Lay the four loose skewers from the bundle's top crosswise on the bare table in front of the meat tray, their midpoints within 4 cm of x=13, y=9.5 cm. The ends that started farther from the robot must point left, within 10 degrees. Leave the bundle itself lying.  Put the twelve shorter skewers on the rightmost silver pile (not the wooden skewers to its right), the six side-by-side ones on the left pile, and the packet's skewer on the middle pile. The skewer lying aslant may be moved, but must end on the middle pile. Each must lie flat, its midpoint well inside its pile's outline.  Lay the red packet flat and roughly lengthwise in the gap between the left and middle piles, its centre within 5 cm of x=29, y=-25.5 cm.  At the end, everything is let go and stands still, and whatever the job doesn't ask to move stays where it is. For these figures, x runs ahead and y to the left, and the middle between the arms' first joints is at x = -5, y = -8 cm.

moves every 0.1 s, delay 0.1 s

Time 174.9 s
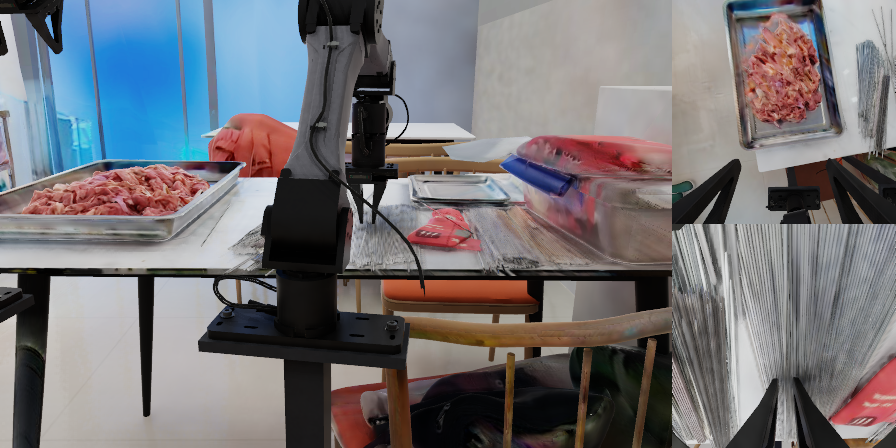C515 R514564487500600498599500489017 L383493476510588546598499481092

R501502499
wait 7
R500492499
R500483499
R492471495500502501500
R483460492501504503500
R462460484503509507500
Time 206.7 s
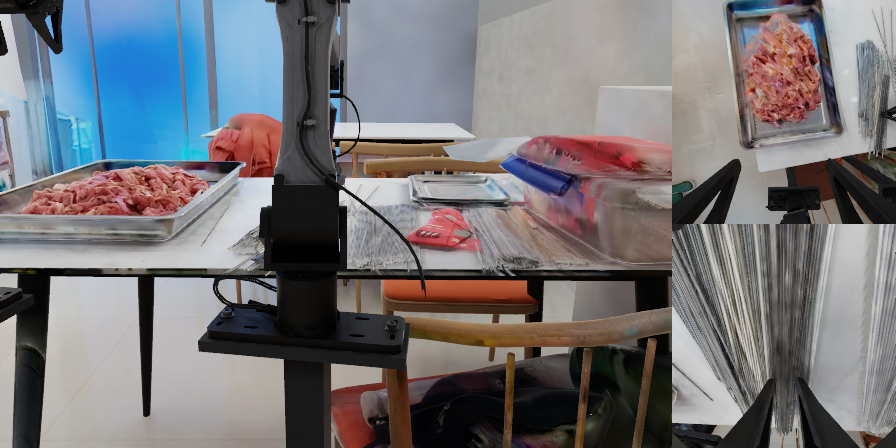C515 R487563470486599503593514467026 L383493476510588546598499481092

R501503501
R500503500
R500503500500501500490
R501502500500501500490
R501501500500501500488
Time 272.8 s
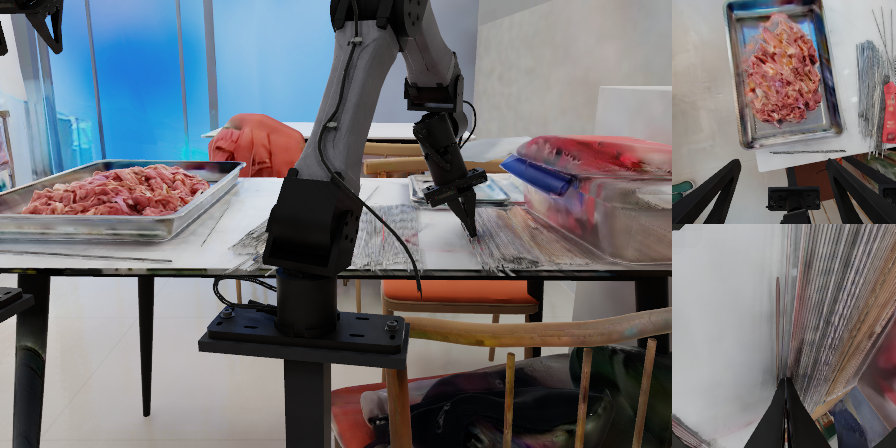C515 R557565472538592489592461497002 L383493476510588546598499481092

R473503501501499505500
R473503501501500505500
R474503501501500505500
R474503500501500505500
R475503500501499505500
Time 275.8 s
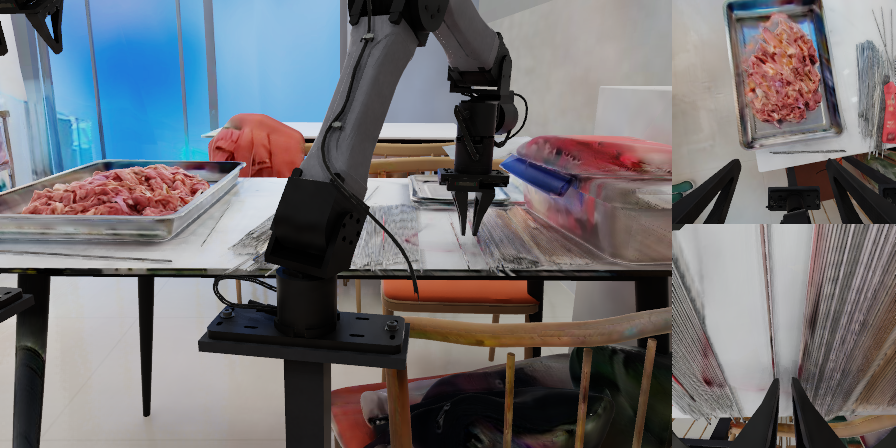C515 R553561465499600497600501491015 L383493476510588546598499481092

hold
hold
hold
R501506500499500499492
R503511501499500499492
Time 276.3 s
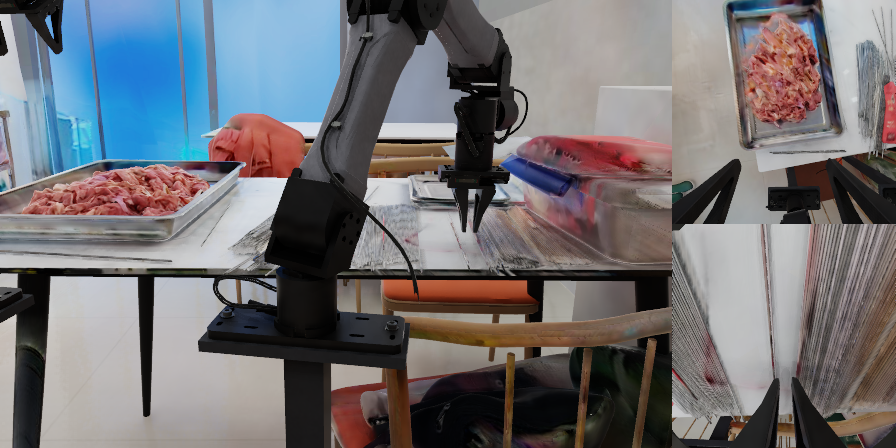C515 R554561465499600498600501491010 L383493476510588546598499481092

R503514501
R503517501
R503520501
R503522500
R501522499
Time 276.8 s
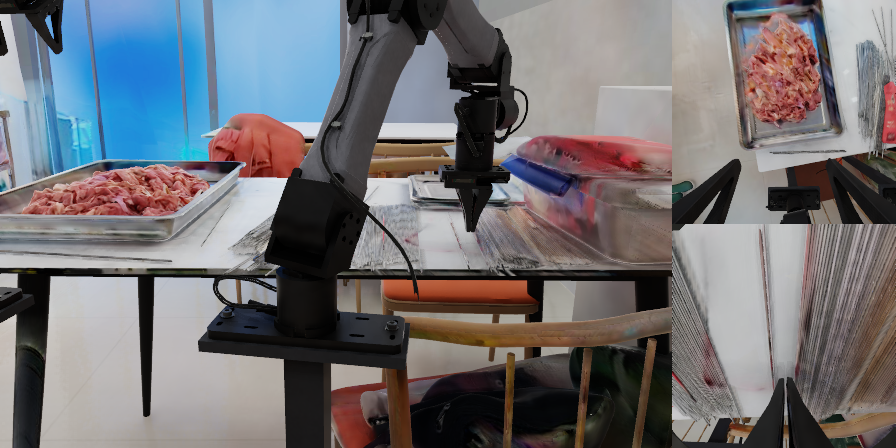C515 R554561466500600499600500491004 L383493476510588546598499481092

R500522497
R500522496
R499521496
R499521496497500500500
R499519496497500500500
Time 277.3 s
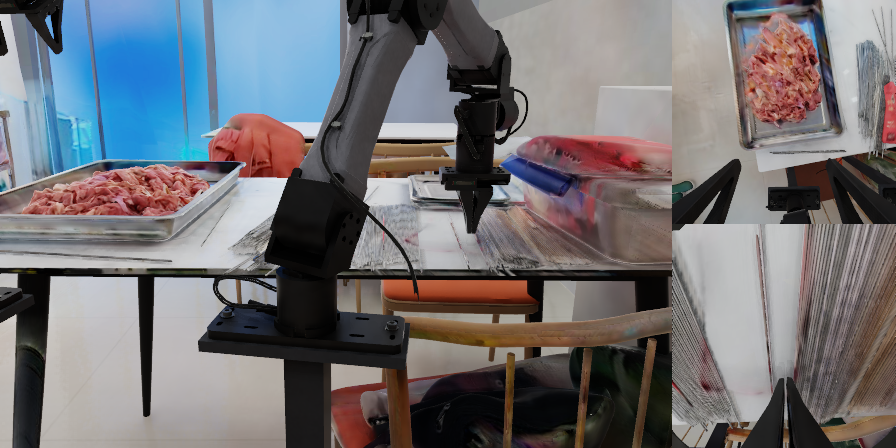C515 R554562466500600500600500491004 L383493476510588546598499481092

R500514497
R501507499
R501503500
R501503500
R503502499
R505501499
R508501499
R510502499
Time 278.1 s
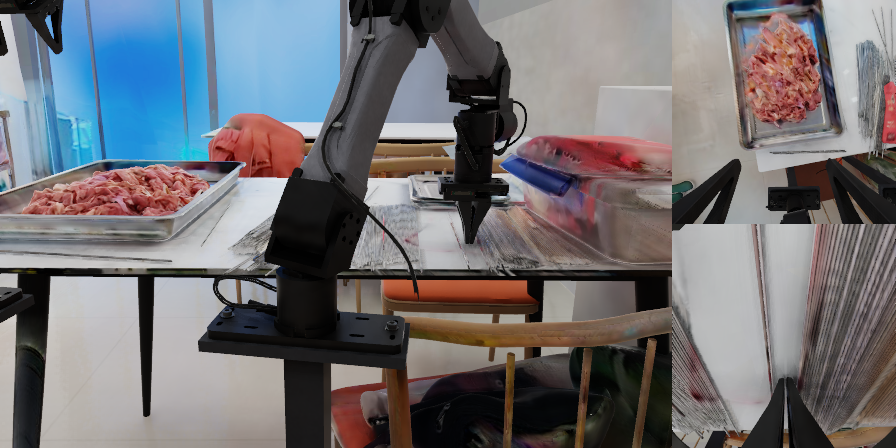C515 R554566465499600498600501492004 L383493476510588546598499481092

R512502499
R512502499
R511502499
R510502499
R509502497
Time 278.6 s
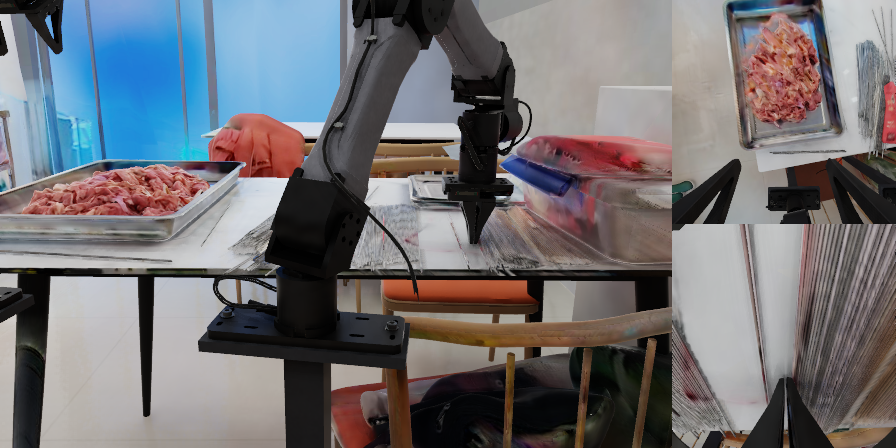C515 R555566465499600498600501492004 L383493476510588546598499481092

R509502495
R509502492
R509502488
R508502484
R507502480498502499500
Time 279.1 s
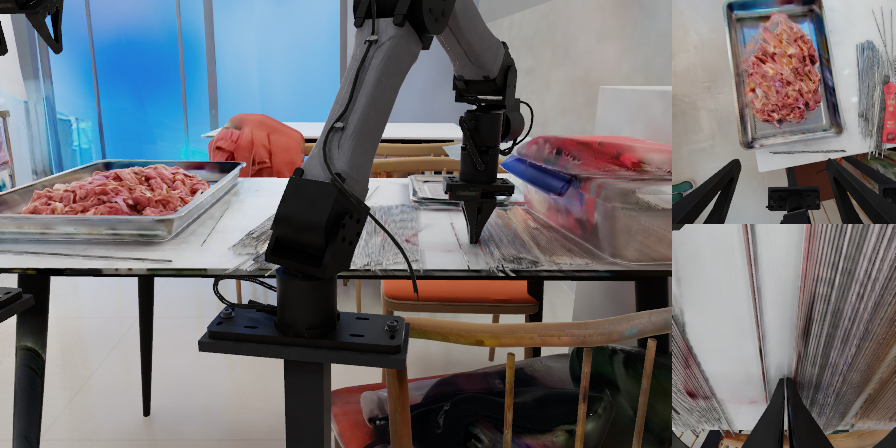C515 R555566465498600500600502493004 L383493476510588546598499481092

R507502477497502498500
R507502473496502498500
R507502470495502498500
R507502468494502498500
R507502467493502498500
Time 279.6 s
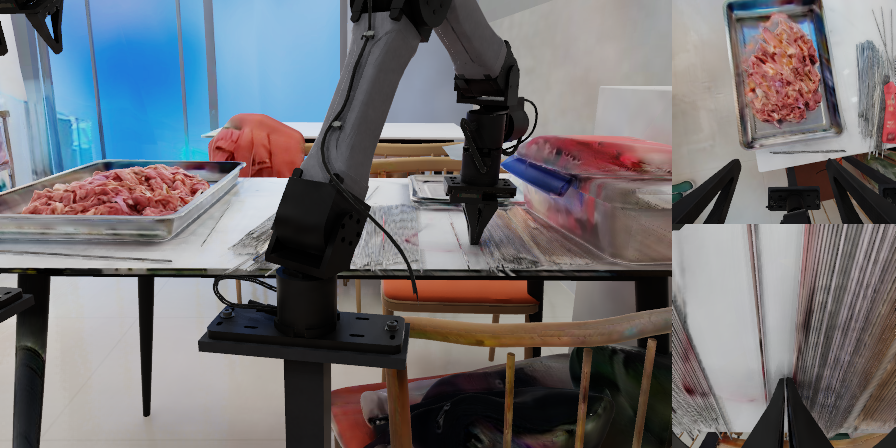C515 R555566463498600504600503493004 L383493476510588546598499481092

R506502468493502498500
R505502472493502498500
R505502472493502498500
R505502471492502498500
R505502470492502498500
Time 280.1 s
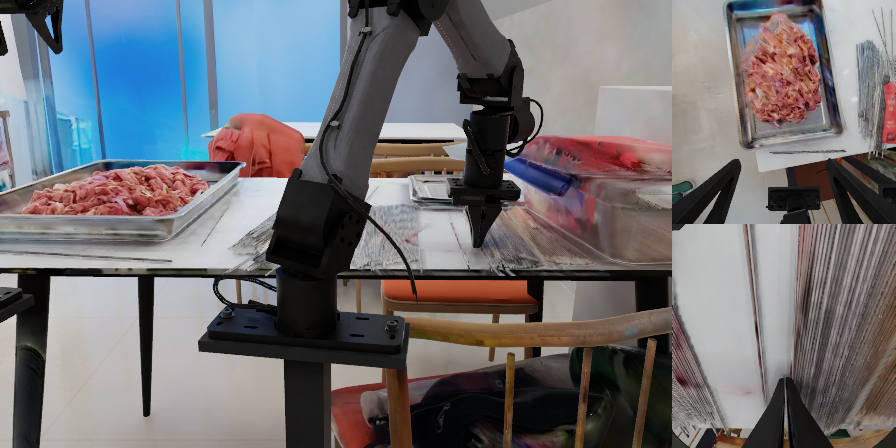C515 R556565459498600505600503493004 L383493476510588546598499481092

R505502469492502498500
R505502468492502498500
R505502470492502498500
R507502474492502498500
R507502477492502497500
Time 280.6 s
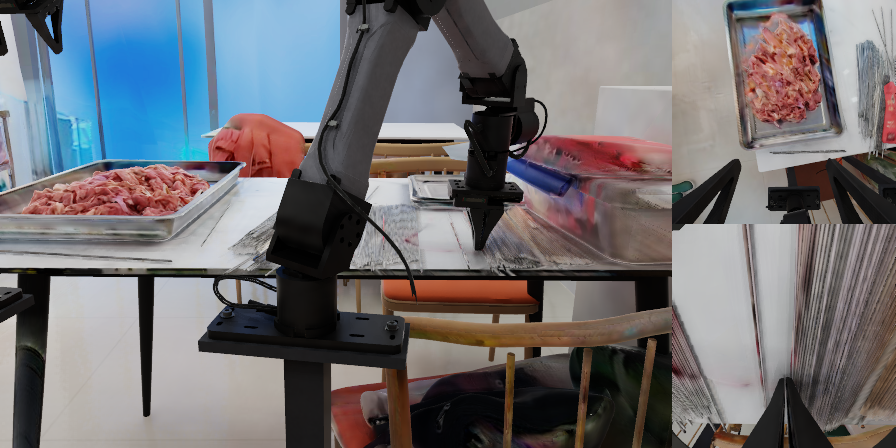C515 R555565457497600505600503493003 L383493476510588546598499481092

R507502477492502497500
R500500500500500500500
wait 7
R503500498496501498500
R505501498492501497500
R507501495492501497500
R510501491493501497500
R509501487495502497500
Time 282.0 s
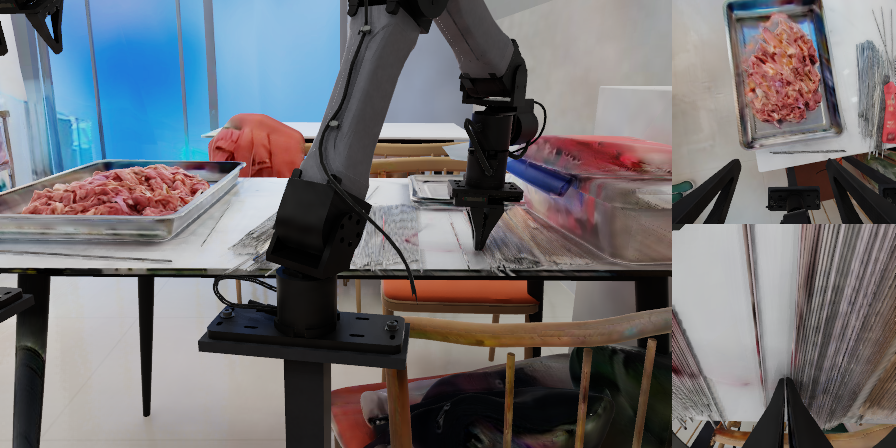C515 R555566457497600502600503494003 L383493476510588546598499481092

R509501485496502497500
R509501481496502497500
R509501477496502497500
R508501474496502497500
R507501471494502497500
R507501472493502497500
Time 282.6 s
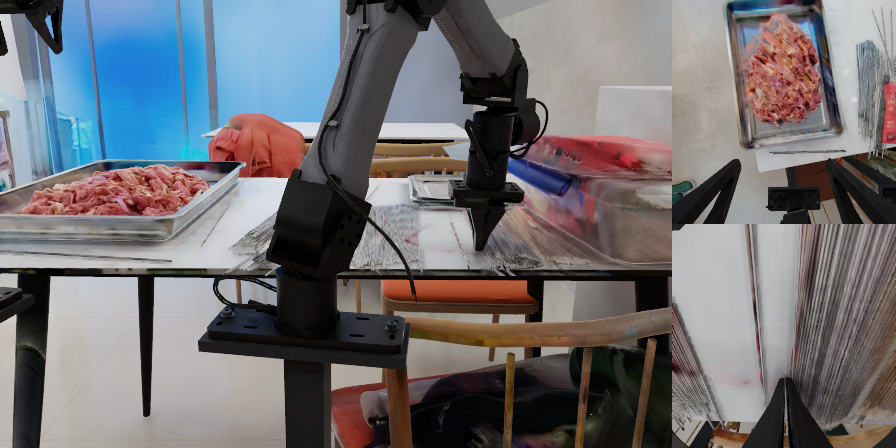C515 R555565456497600504600504495003 L383493476510588546598499481092

R507501472493502496500
R507501471493502496500
R507501470493502497500
R506501471492502497500
R506501471492502497500
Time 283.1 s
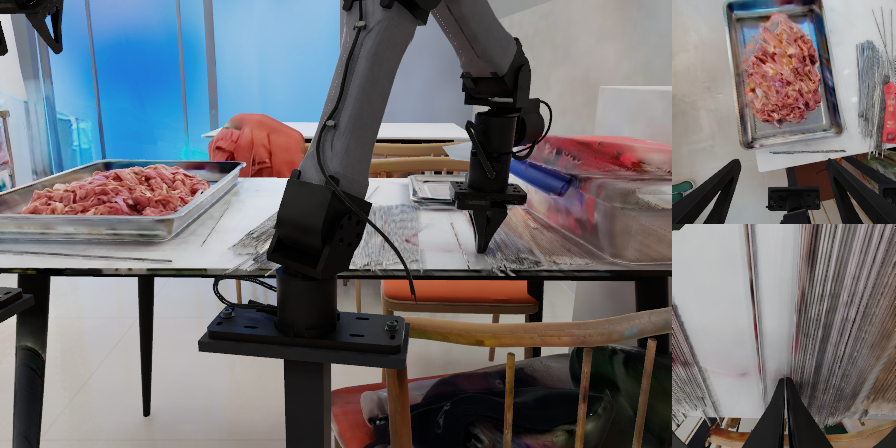C515 R555565453497600505600503495003 L383493476510588546598499481092

R506501473492502497500
R506501475492503497500
R506501477492502497500
R506501478492502497500
R500500500500500500500
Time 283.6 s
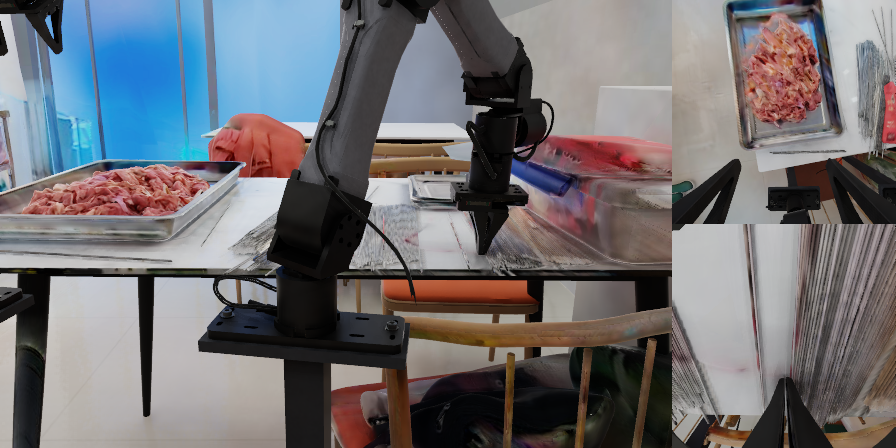C515 R555565451497600505600503495003 L383493476510588546598499481092

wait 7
R497498499
R494496499
R493490497497501499500
R493484494495501499500
R495481485494502498500
R496477475493503499500
R499478463495503498507
R499480454497502498507
R500484447498501499509
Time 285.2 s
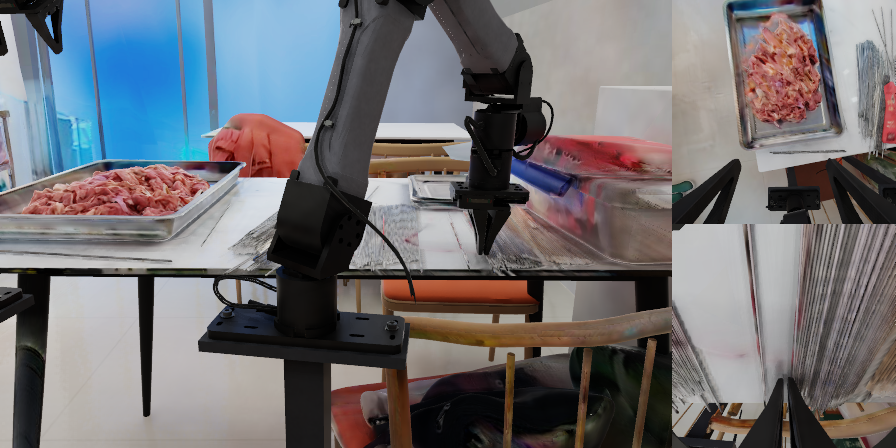C515 R555564445498600499600502494008 L383493476510588546598499481092

R502486450499499499505
R501488463500497498505
R500488473501497498500
R500488487501496497500
R501488496502497497500
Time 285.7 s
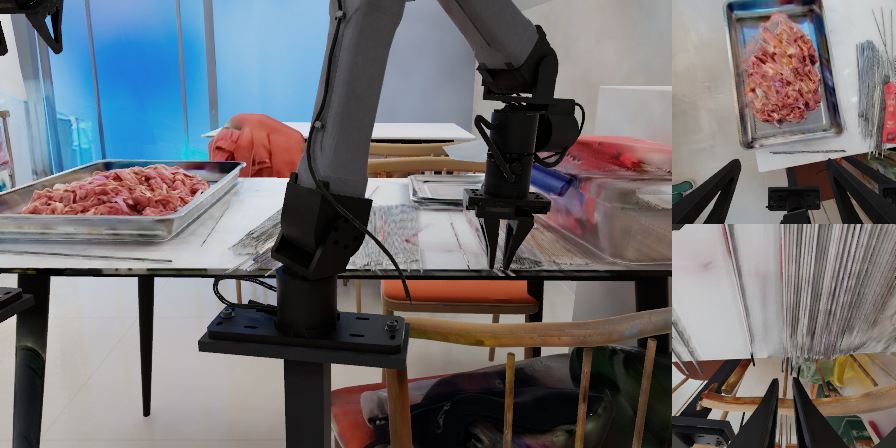C515 R555563428496600497600504492017 L383493476510588546598499481092

R502488499502498497500
R501488500502499497500
R501488500501499497500
R501488499501500497500
R501490499501500497500
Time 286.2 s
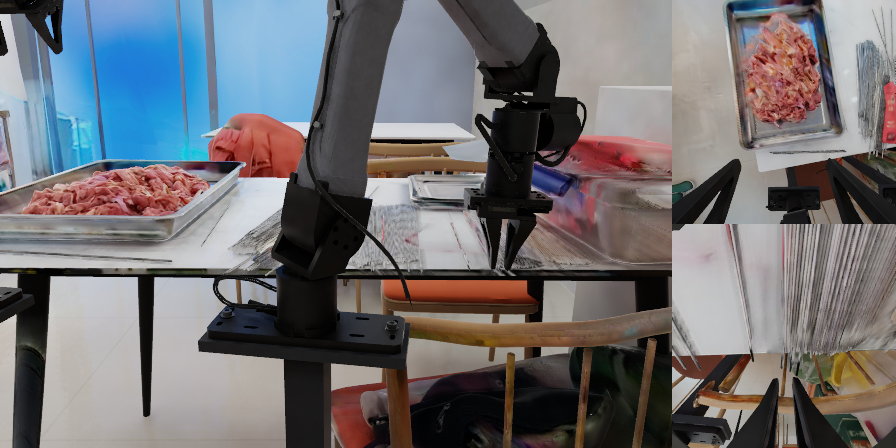C515 R556562428497600498600503493017 L383493476510588546598499481092

R500493499
R498498498
R497501498
R497501498
R498501499
R498501499
R498501499
R498501499
R498501499
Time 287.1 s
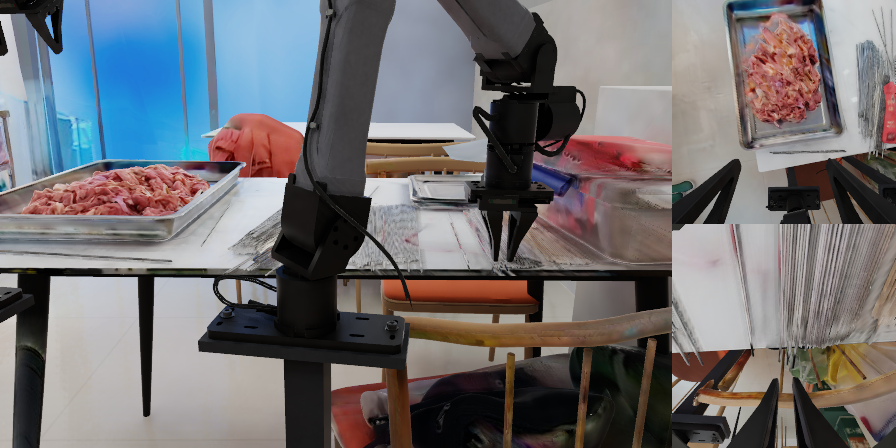C515 R556560428499600499600500493017 L383493476510588546598499481092

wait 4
R500500506500500497500
R499499511500500493500
R501499517500500489500
R503496524501501485500
R509494527502502481500
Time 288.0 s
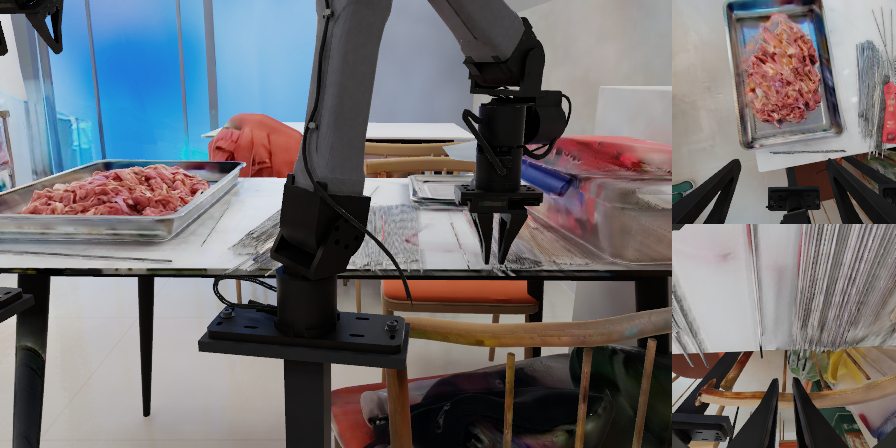C515 R553561429502600495600498496017 L383493476510588546598499481092

R511494527503504480500
R513496524503504482495
R514497522504505484495
R516499520504505488500
R515501518504504491500
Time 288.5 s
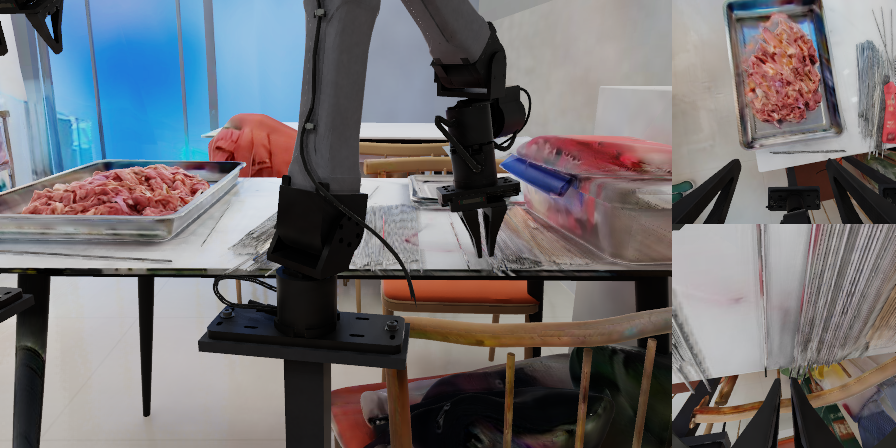C515 R552561435517598494599483498013 L383493476510588546598499481092

R514501515504504493500
R512501513504503495500
R510502512503502496500
R509502511503502496500
R509502511503502496500
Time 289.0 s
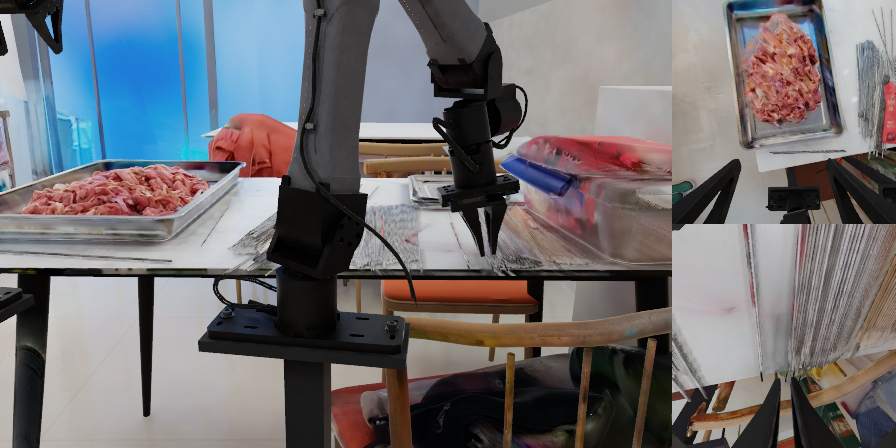C515 R554561437520598494598479496013 L383493476510588546598499481092

R509502511503502496500
R508502509502502497500
R506500507
R505498505
R504496505
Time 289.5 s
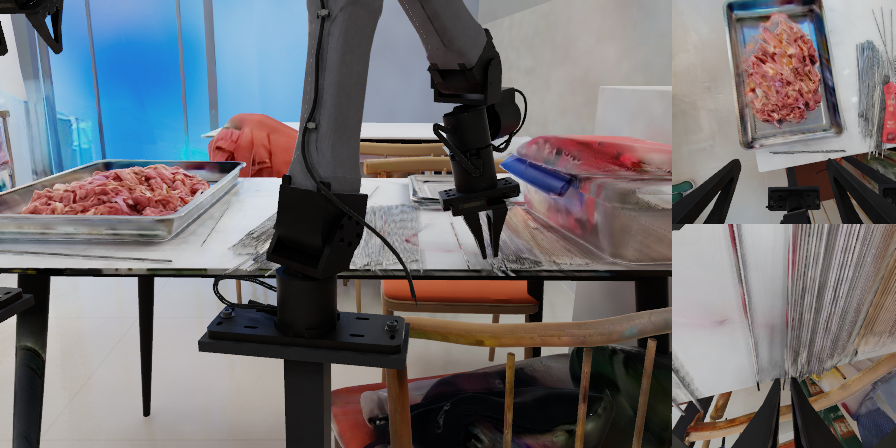C515 R555562438523597495597477494013 L383493476510588546598499481092

R503496503
R502498502
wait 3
R500504500
R501507501
R502510501
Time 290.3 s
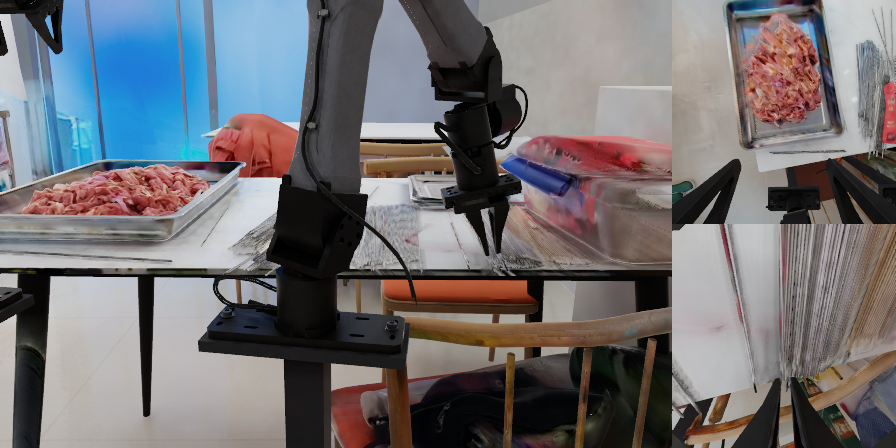C515 R556562440524597496597476493013 L383493476510588546598499481092

R502511501
R502508500
R500506499
R499504498
R498504497
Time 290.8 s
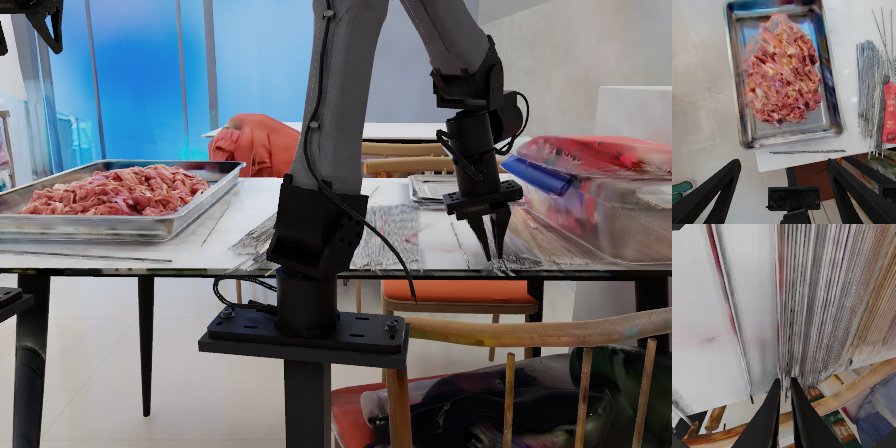C515 R557564441524597497597476493013 L383493476510588546598499481092

R498504496
R498504496
R498504496
R497504496
R497504496
R497504496
R497504496
R495500497
R494496497
R494496498
R494496499
R495496499
R495497499
R495498499
R496500499
R496501499
R496502499
R496504498
R496505498
R496505498
R496505498
R496505498
R496505498
R496505498
R496505498
R496505498
R496505498
R495500498
R494494498
R490492498
R487489498
R488490498
R491490497
R495492497
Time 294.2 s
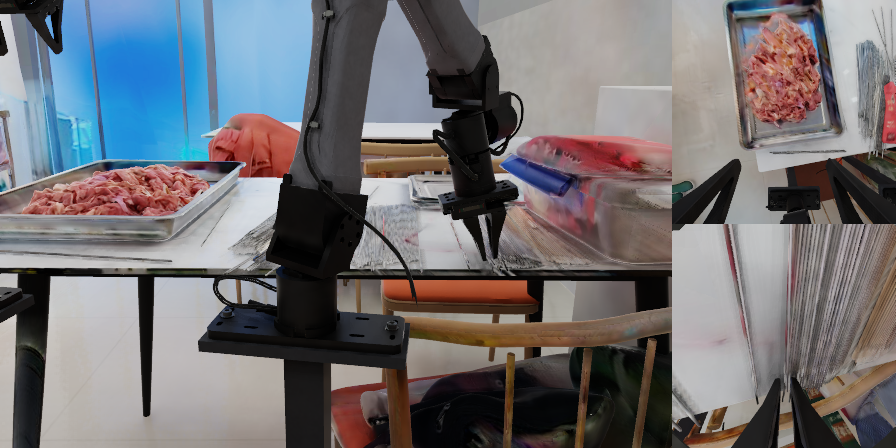C515 R556564441524597496597476495012 L383493476510588546598499481092

R496494497
R497496497
R498498498
R500498499
R499499498
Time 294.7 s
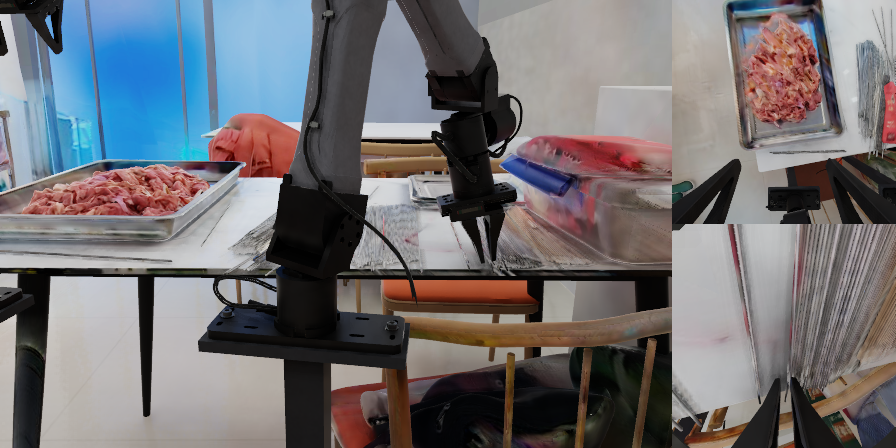C515 R555565441523597496597477495012 L383493476510588546598499481092

R500500498
R500501499
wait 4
R501501499
R503500499
R503500499
R504500499
R504499499501500500495
R505499500501500500495
R504498500501500500492
R502499500501500501495
hold
hold
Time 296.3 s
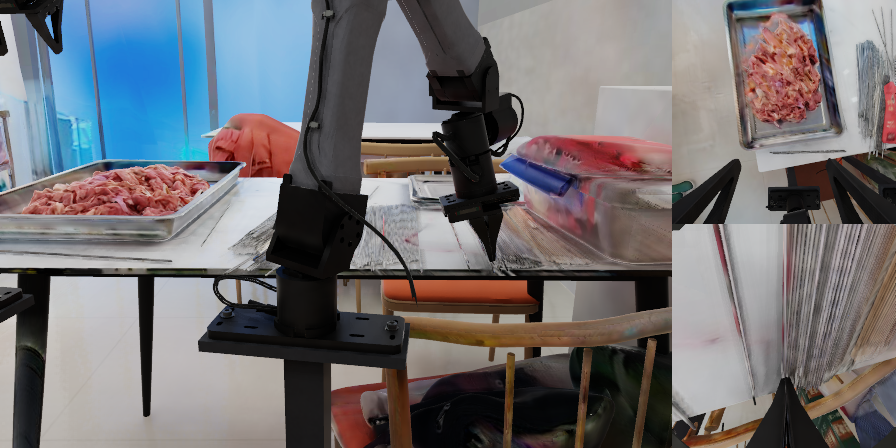C515 R556564441525597496597475494000 L383493476510588546598499481092

hold
hold
hold
hold
R500500500500500500500
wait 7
R499497501500500500514
R500493501500500500507
R494492504501500508508
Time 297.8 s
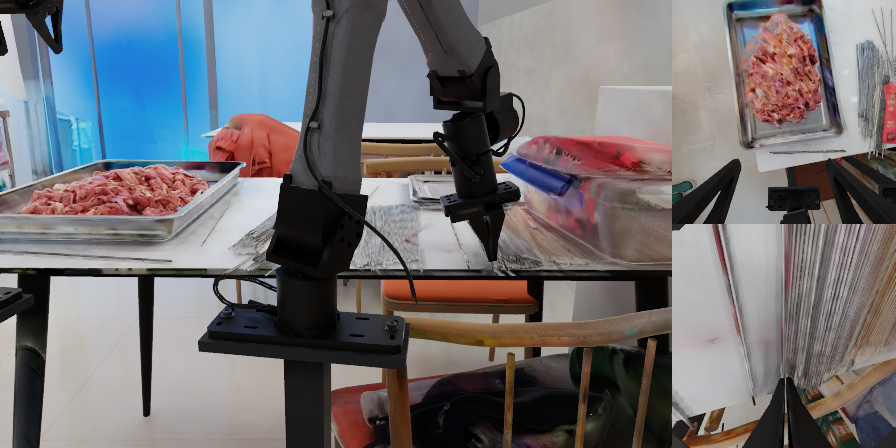C515 R556565441525597496597475494006 L383493476510588546598499481092

R490490507502500515500
R489490508502500514500
R487493506502499511500
R486498501501499507500
R490500501500499505500
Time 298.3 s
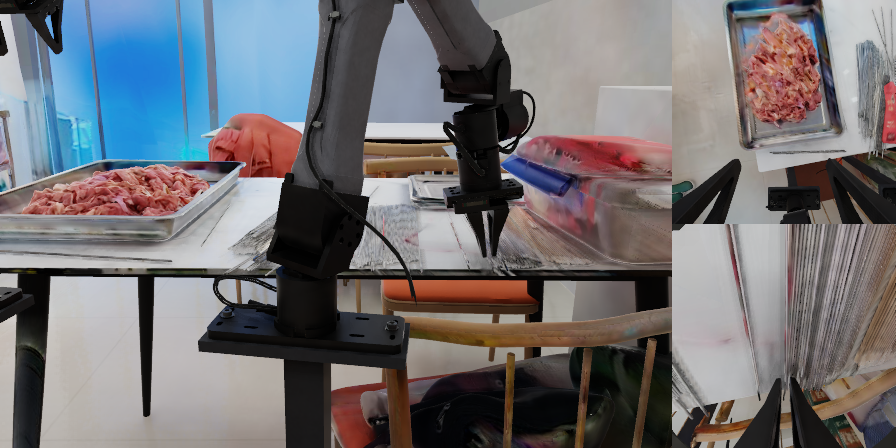C515 R555563442515599497599485493011 L383493476510588546598499481092

R492501502500499504500
R493503501500499503500
R493504501500499503500
R494504501
R494505501
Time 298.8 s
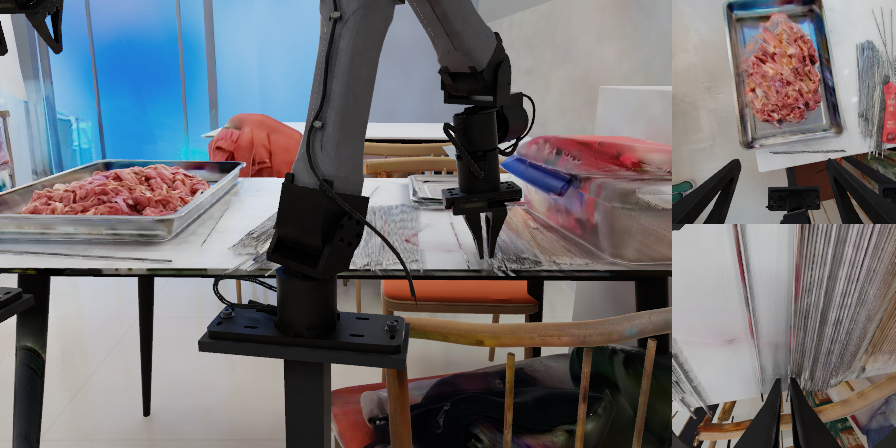C515 R555564442514599497599486493011 L383493476510588546598499481092

R494505502
R494503502
R495502502
R494503502
R494503502
R494503502
R495502502
R496502501
R496502500
R495502500
R494502500
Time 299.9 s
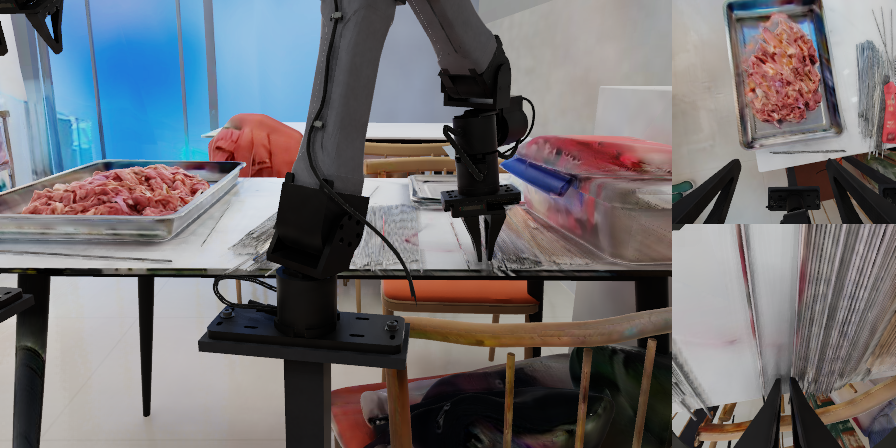C515 R554565442512599497599488493011 L383493476510588546598499481092

R494501500500500503500
R494500501500500503500
R492499501501500504495
R491498501501500505495
R490498501500500505500
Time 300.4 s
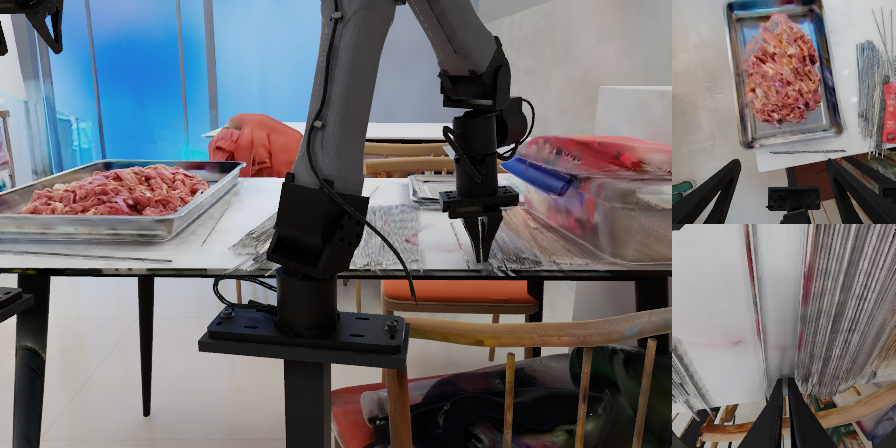C515 R553565442510599498599489493005 L383493476510588546598499481092

R491498500500500504500
R491498500499500504500
R490498500499500504500
R490498500499500504500
R490498500499500504500
R490498500499500504500
R490498500499500504500
R500500500500500500500
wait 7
R500496500500500500505
R500492500500500500505
R503489499500500504509
R507486497499500507509
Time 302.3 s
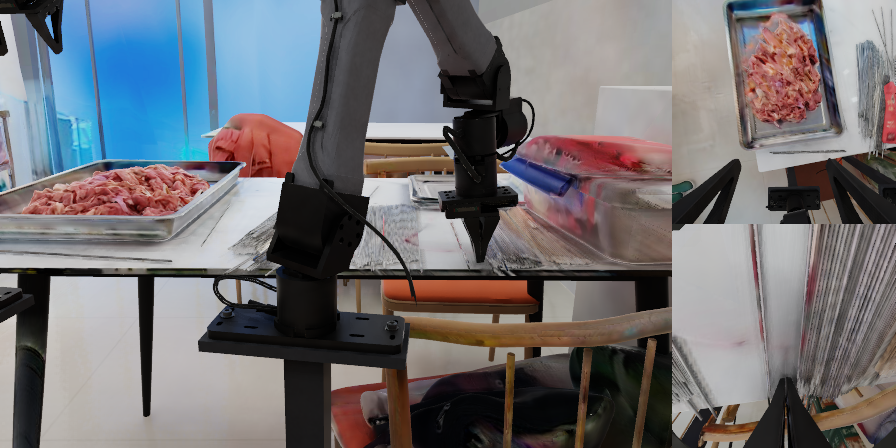C515 R552565443509600499599490493004 L383493476510588546598499481092

R507487498499499507505
R509488497499500504500
R504492497
R502495498
R504496500
